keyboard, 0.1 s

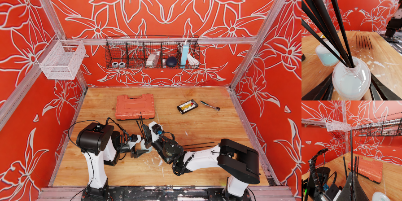R -33 659 392, -61 -9 79, 79 5 62, 2. L -34 834 378, 96 17 20, 21 0 -98, 67. Camera 877, 0 76 65, 100 0 0

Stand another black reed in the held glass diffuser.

R> f2 x2 L> x8
